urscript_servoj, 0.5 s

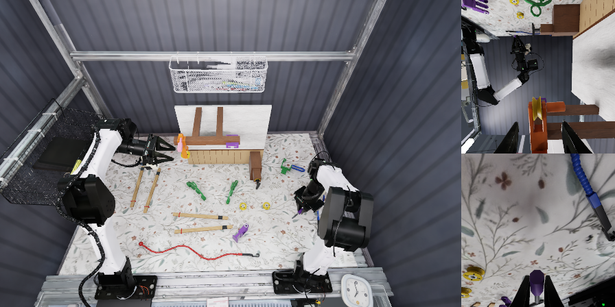R joints -14 96 63 -66 -5 41, 246 -350 64, -13 13 -98, -82 -58 3, 13. L joints 1 116 114 -92 73 -84, 375 151 288, 0 -95 -31, 100 -1 3, 40. Camera -131 -53 891, 64 -2 -77, -2 -100 0
servoj([-0.2480, 1.6794, 1.0955, -1.1461, -0.0958, 0.7105]) # right
rq_move(219) # right
servoj([0.0252, 2.0166, 1.9874, -1.6117, 1.2670, -1.4637]) # left
rq_move(142) # left

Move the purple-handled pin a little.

servoj([-0.2894, 1.5812, 1.0308, -1.1210, -0.1545, 1.0256]) # right
rq_move(255) # right
rq_move(141) # left
